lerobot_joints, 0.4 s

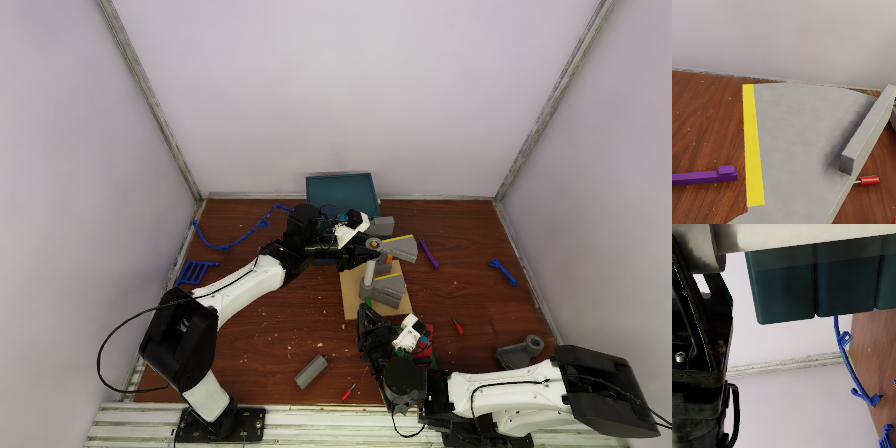R joints 82 73 25 40 63 103, 193 -23 208, 95 32 -7, -10 9 -99, 21. L joints -33 96 69 9 48 12, 336 -45 258, 16 -96 -21, -98 -17 3, 42. Camera -110 35 874, 64 1 -77, 2 -100 0
{"right_j1.pos": 81.8, "right_j2.pos": 73.0, "right_j3.pos": 24.8, "right_j4.pos": 40.3, "right_j5.pos": 63.3, "right_j6.pos": 102.8, "right_grip.pos": 21, "left_j1.pos": -32.7, "left_j2.pos": 95.9, "left_j3.pos": 68.9, "left_j4.pos": 9.4, "left_j5.pos": 47.7, "left_j6.pos": 12.1, "left_grip.pos": 42}

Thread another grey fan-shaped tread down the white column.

{"right_j1.pos": 81.8, "right_j2.pos": 73.0, "right_j3.pos": 24.8, "right_j4.pos": 40.3, "right_j5.pos": 63.3, "right_j6.pos": 102.8, "right_grip.pos": 20, "left_j1.pos": -32.3, "left_j2.pos": 98.0, "left_j3.pos": 63.4, "left_j4.pos": 13.6, "left_j5.pos": 47.1, "left_j6.pos": 11.7, "left_grip.pos": 0}
